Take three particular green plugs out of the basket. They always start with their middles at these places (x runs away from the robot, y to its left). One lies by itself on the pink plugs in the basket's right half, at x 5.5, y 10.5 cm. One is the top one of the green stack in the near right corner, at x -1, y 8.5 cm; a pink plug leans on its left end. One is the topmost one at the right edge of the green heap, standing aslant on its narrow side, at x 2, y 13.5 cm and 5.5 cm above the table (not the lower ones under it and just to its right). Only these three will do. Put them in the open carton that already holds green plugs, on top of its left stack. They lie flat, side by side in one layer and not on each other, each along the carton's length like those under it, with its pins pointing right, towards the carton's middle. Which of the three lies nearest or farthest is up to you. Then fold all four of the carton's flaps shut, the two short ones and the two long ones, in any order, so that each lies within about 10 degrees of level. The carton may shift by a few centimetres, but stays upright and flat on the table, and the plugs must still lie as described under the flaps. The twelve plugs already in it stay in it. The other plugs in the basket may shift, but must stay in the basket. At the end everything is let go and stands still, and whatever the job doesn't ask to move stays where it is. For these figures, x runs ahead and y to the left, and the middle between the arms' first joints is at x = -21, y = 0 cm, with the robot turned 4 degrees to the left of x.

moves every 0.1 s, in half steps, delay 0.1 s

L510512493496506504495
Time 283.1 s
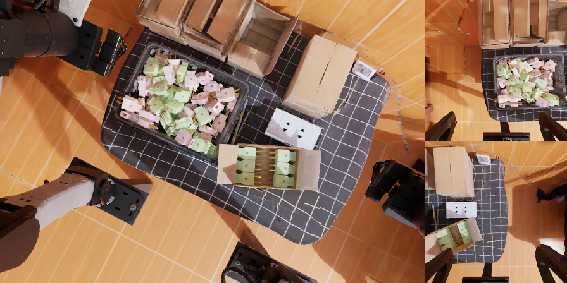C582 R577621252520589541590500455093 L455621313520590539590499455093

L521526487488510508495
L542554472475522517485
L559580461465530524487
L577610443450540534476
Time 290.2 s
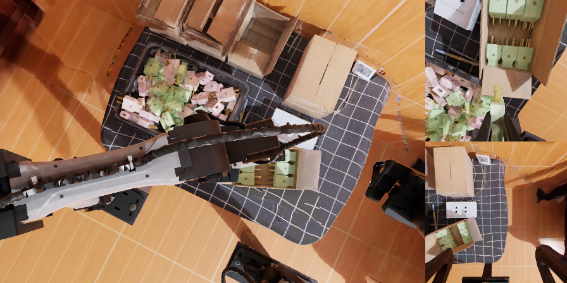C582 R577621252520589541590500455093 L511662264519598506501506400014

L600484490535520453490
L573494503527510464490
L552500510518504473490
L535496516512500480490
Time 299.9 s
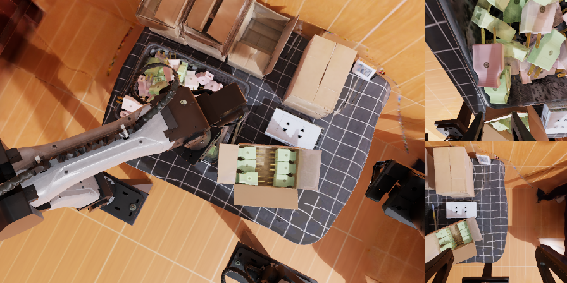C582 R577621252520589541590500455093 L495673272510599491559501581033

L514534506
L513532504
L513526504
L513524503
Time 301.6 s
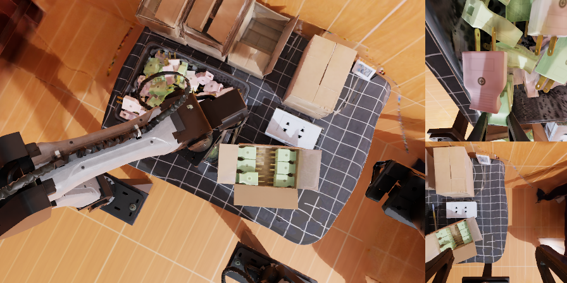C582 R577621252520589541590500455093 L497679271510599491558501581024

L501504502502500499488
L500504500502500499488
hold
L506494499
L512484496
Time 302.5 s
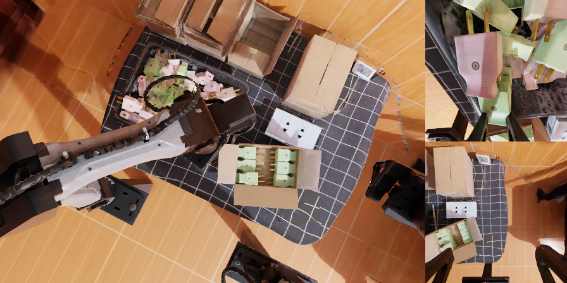C582 R577621252520589541590500455093 L500678270510599492560501580024

L521422494504528500490
L518420491511550504490
L510440488518584509490
L504458489524612512490
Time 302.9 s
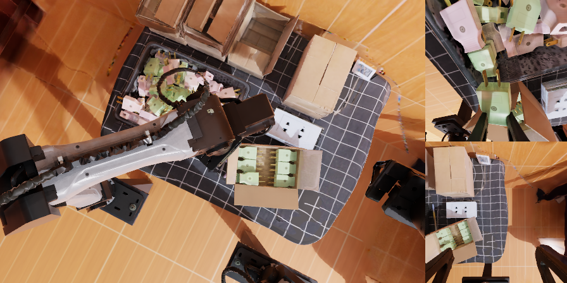C582 R577621252520589541590500455093 L507668269512599494571495570024

L503472492530634516490
L507476496532646515490
L515476499534654514490
L520476504536658513490
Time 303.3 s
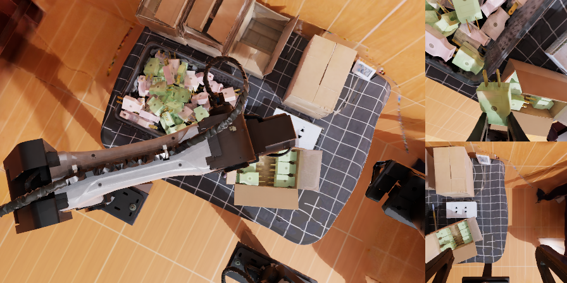C582 R577621252520589541590500455093 L511666266506600501599494515024

L522476504536662513490
L525478505537664515490
L530480507535664516490
L538480508535664516490
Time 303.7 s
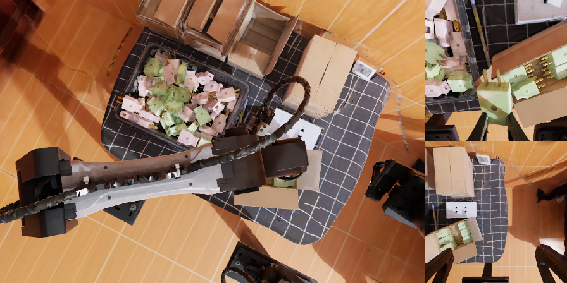C582 R577621252520589541590500455093 L514665263504599511580503441024

L540480509532654515490
L542480508531644513490
L539482507528624511490
L538486508524606508490
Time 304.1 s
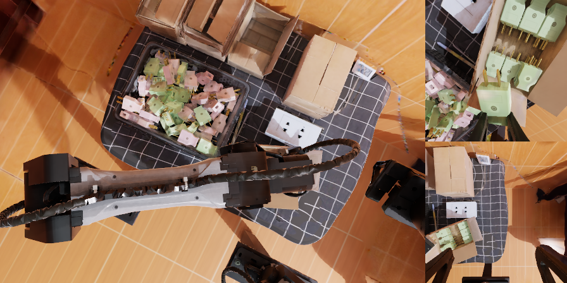C582 R577621252520589541590500455093 L517666262506598519519517403024

L529498508518574504490
L521508510513548503490
L512508510509528500490
L511500508506516499490
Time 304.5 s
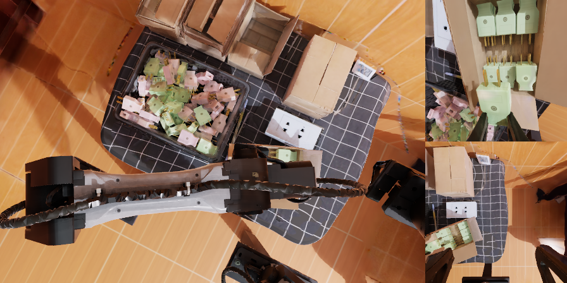C582 R577621252520589541590500455093 L520667261510597522484523404024

L511492508504510496490
L511488508504506496490
L508488507503506496490
L505488506503504496490
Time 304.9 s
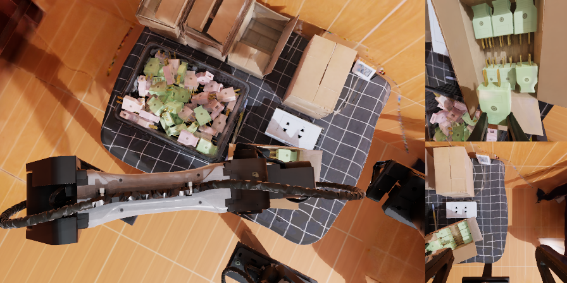C582 R577621252520589541590500455093 L521668262510597522480524405024

L505490506
L505490506
L504490504
L504490503
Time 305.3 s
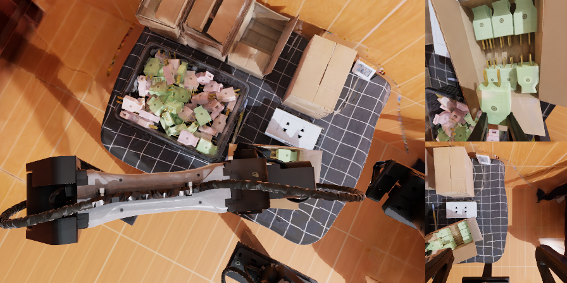C582 R577621252520589541590500455093 L521668262511597523478525406024

L503492501
L503492501
L503492501
L503492501
L503492501
L504492498
L504492498
L502494499
hold
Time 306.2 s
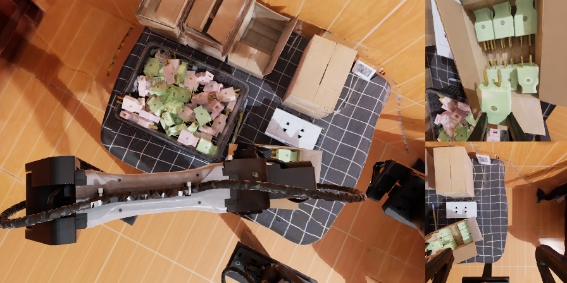C582 R577621252520589541590500455093 L521667262512597523478525406024

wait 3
L499520503499496503490
L499538507497494504490
L500564509496492504490
L496588509495490507490
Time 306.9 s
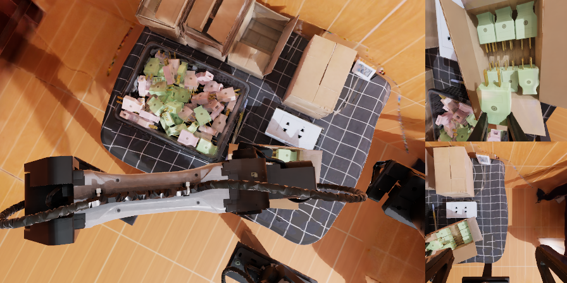C582 R577621252520589541590500455093 L522667262514596523479526406023

L493596504496490509490
L493590499496492509490
L495570489496496506490
L494556483496498504490
